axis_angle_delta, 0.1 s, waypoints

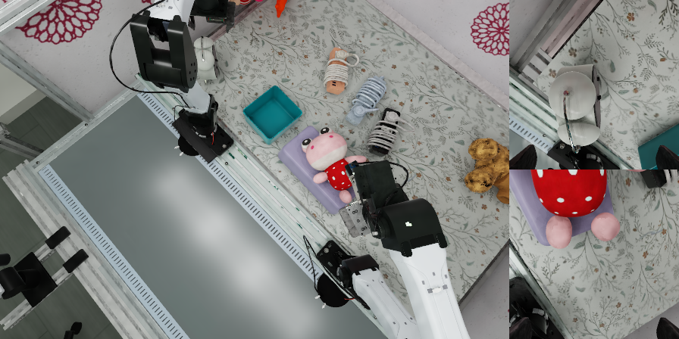R 120 -192 193, 35 -4 -94, 88 -31 35, 91. L 182 447 191, 1 9 -100, 69 -73 -6, 91. Camera -134 -61 863, 17 18 -97, 72 -69 0

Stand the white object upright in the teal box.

right position: 0.0 0.0 0.0; rotation: -0.68 -0.37 0.64 0.3; gripper: 9.2
left position: -2.2 -0.4 -0.9; rotation: -0.63 0.37 0.69 3.8; gripper: 9.2
